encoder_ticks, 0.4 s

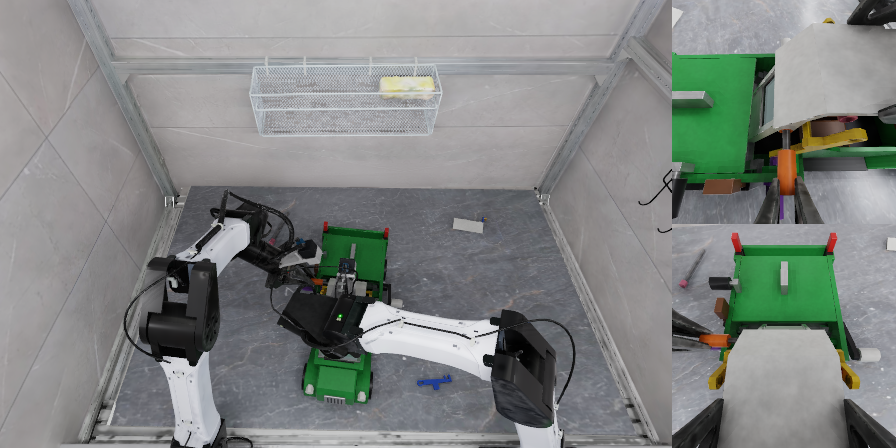R joints 67 115 94 -53 45 68, 279 49 156, 72 -10 -68, -14 -99 0, 84. L joints -8 115 86 -61 50 90, 356 128 124, -11 -77 -63, -99 14 0, 12. Camera -111 65 899, 63 0 -78, 0 -100 0
2811,3352,3120,1444,2561,2819,84,1959,3353,3028,1351,2619,3077,12

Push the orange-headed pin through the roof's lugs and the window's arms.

2811,3352,3120,1444,2564,2819,43,1938,3345,3015,1379,2627,3047,0
